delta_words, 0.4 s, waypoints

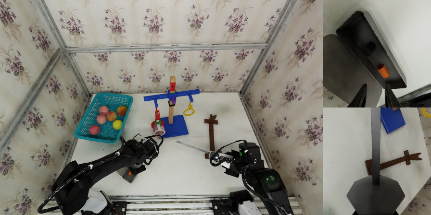R 275 750 296, -25 77 59, 35 -50 80, 20. L -153 845 297, -24 96 16, 43 26 -87, 27. Camera 923, -1 78 63, 100 1 0

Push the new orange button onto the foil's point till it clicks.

R away 1 tipaway 0 close 10 L left 11 up 6 near 19 tipaway 9 ccw 27 tipright 4 close 1
